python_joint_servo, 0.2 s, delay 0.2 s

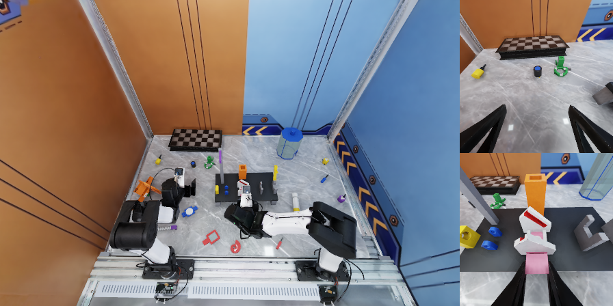R joints 67 102 51 -3 51 48, 271 -5 79, 87 3 -50, 3 -100 -1, 29. L joints 0 91 19 48 6 4, 378 288 73, 91 -10 -39, -12 -99 -2, 93. Camera -131 52 897, 64 1 -77, 1 -100 -1
right.servo_j([1.167, 1.782, 0.896, -0.055, 0.891, 0.839])
right.gripper.move(0.029)
left.servo_j([-0.008, 1.582, 0.331, 0.837, 0.105, 0.073])
left.gripper.move(0.093)

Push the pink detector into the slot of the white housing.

right.servo_j([1.127, 1.783, 0.912, -0.008, 0.926, 0.824])
right.gripper.move(0.000)
